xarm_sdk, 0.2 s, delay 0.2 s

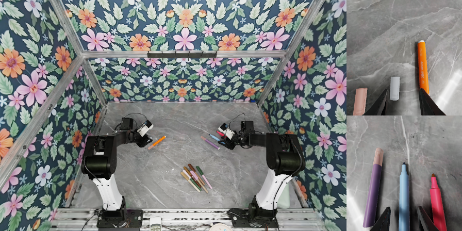R 412 -236 22, 42 56 -71, 77 -63 -4, 42. L 414 215 43, 40 -54 -74, -75 -66 8, 41. Camera -113 57 903, 64 1 -77, 0 -100 -1
right.set_servo_cartesian([412.4, -236.2, 22.3, -176.5, -44.5, 48.2])
right.set_gripper_position(381)
left.set_servo_cartesian([413.7, 214.7, 42.6, 173.8, -41.9, -44.5])
left.set_gripper_position(378)

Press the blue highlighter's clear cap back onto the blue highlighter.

right.set_servo_cartesian([413.8, -236.3, 17.0, -177.5, -44.7, 49.2])
right.set_gripper_position(382)
left.set_servo_cartesian([427.1, 215.7, 28.7, 178.1, -44.0, -48.1])
left.set_gripper_position(387)
